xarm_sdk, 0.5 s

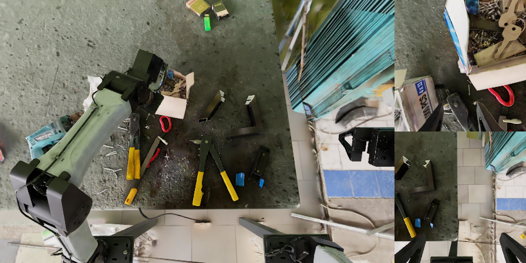R 276 -360 308, 46 0 -89, -1 -100 0, 95. L 465 164 118, 38 12 -92, -45 -84 -29, 43. Camera 157 3 751, 29 0 -96, -1 -100 0
right.set_servo_cartesian([276.0, -360.2, 308.5, -179.8, -27.6, -0.7])
right.set_gripper_position(850)
left.set_servo_cartesian([464.8, 164.3, 118.1, -162.4, -15.4, -33.0])
left.set_gripper_position(384)

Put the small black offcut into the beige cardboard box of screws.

right.set_servo_cartesian([276.0, -360.2, 308.6, -179.8, -27.6, -0.7])
left.set_servo_cartesian([463.1, 243.3, 107.6, -150.5, -13.0, -23.0])
left.set_gripper_position(279)
